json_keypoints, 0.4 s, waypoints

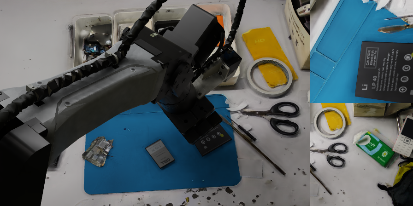R 272 -277 322, 48 0 -87, 0 -100 0, 93. L 317 -22 77, 20 -21 -96, -80 -59 -4, 88. Camera -4 5 704, 48 4 -88, 1 -100 -4
{"right": {"points": [213.9, -277.0, 426.8, 272.0, -220.5, 321.7, 272.1, -333.6, 321.9]}, "left": {"points": [293.5, 2.6, 192.1, 273.4, -54.5, 75.1, 360.4, 9.9, 78.9]}}

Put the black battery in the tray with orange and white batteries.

{"right": {"points": [213.8, -276.9, 426.9, 271.9, -220.4, 321.9, 272.0, -333.6, 322.0]}, "left": {"points": [276.0, -4.6, 180.4, 243.8, -57.2, 64.1, 336.7, -1.3, 63.6]}}
